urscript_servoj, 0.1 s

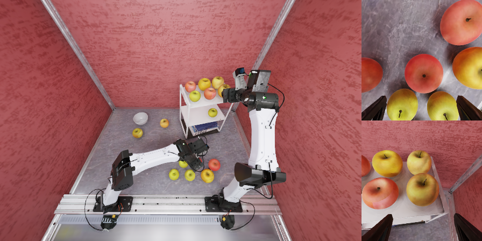R joints -7 100 130 -60 -11 -12, 454 -331 428, 87 7 -49, 13 -99 10, 87. L joints -66 124 109 -55 -2 -6, 214 -150 101, 18 -30 -94, -86 -51 0, 91. Camera -52 -62 799, 64 -1 -77, 0 -100 1
servoj([-0.1271, 1.7478, 2.2616, -1.0442, -0.1878, -0.2141]) # right
rq_move(13) # right
servoj([-1.1468, 2.1562, 1.8960, -0.9538, -0.0416, -0.1015]) # left
rq_move(0) # left

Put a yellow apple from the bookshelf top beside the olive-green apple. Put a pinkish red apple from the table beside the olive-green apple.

servoj([-0.1230, 1.7630, 2.2721, -1.0545, -0.1882, -0.2098]) # right
rq_move(16) # right
servoj([-1.1492, 2.1612, 1.8991, -0.9620, -0.0389, -0.0977]) # left
